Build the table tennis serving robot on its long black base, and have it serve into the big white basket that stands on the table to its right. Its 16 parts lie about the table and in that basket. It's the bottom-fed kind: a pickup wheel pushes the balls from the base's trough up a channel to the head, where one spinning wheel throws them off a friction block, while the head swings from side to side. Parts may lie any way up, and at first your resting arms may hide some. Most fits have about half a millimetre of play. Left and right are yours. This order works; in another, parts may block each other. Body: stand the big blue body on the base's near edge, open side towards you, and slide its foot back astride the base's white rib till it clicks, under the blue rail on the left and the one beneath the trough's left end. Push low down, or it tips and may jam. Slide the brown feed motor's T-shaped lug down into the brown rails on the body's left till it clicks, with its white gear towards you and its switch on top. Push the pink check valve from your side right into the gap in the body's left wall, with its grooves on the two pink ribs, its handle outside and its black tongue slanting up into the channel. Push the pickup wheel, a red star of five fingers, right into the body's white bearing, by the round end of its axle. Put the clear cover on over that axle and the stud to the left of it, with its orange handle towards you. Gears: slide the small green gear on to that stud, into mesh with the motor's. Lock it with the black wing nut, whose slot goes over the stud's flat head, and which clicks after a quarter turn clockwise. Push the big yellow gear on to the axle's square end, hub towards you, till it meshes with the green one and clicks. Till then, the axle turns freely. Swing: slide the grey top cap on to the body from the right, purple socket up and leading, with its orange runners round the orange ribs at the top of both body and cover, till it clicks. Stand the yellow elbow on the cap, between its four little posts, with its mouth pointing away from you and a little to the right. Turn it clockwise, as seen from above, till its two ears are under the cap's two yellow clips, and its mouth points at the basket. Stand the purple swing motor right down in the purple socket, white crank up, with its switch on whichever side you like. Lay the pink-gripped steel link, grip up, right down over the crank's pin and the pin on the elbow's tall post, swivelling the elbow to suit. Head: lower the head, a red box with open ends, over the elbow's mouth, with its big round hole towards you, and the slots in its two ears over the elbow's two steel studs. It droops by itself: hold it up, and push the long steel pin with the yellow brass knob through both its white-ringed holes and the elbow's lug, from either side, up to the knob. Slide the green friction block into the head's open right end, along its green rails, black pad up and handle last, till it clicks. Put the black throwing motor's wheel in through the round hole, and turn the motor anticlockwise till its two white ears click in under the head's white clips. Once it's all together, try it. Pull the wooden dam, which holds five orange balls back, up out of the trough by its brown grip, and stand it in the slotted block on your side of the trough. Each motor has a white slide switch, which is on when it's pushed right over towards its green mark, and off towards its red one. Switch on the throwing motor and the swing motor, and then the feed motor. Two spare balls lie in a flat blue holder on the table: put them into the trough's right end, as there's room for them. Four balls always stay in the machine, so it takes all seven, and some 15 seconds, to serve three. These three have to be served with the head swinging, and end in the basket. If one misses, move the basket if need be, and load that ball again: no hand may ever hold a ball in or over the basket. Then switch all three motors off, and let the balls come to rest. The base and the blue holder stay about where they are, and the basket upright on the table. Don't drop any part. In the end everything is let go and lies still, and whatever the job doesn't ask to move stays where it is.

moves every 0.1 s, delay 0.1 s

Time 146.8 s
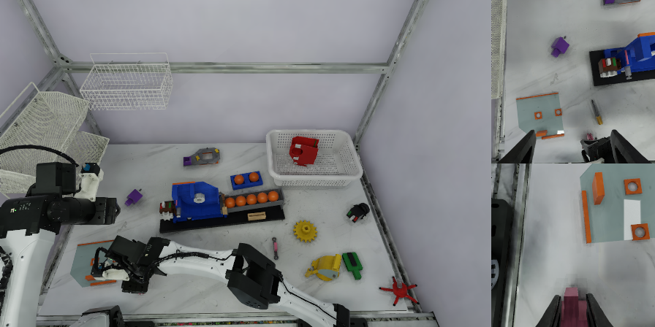C550 R410713308446584493489501599025 L406661341498587550600501501071

R501504500
R501503500
R501503500
R501503500
R501503500
R501503500
R501503501
R501503501
R501503501
R501502501
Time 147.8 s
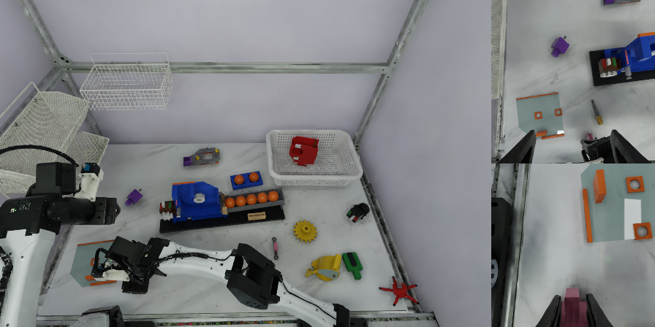C550 R410713308446584493489502599025 L406661341498587550600501501071

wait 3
R501502501
R501501501500500500475
R501501501500500500475
R501502501500500500487
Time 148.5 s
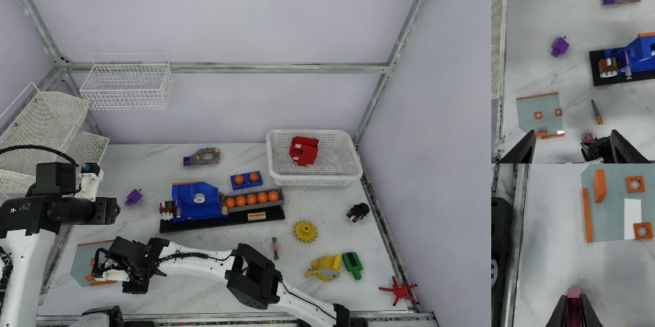C550 R410713308446584493489502599013 L406661341498587550600501501071

R501502501500500500487
R501502501500500500487
hold
R501502501
R501502501
R502502500
R502502500
